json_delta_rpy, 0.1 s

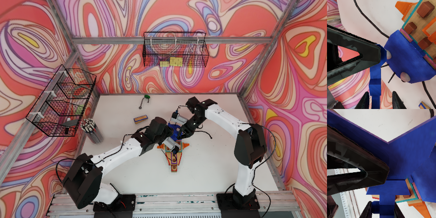R 287 -26 150, -27 60 -75, 76 -35 -55, 25. L 311 25 166, 58 -53 -62, -27 59 -76, 30. Camera -116 69 891, 63 -1 -78, -1 -100 0

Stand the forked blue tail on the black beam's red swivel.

{"right": {"position": {"x": -0.4, "y": -0.2, "z": 1.8}, "rotation": {"roll": 0.4, "pitch": -0.7, "yaw": -0.1}, "grip": 0.00}}
